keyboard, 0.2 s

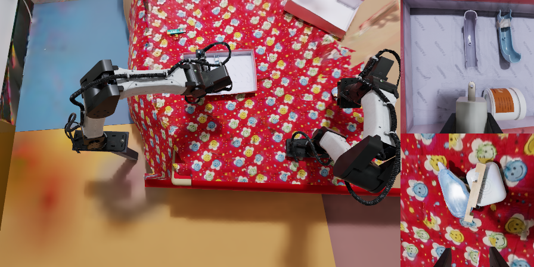R 519 835 339, 17 93 32, 2 33 -95, 37. L 8 828 388, 9 85 52, 99 -12 2, 25. Camera 917, -1 98 22, 100 1 0

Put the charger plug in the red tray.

R> d18 f10 s5 k3 e5 j2 L> w1 x25
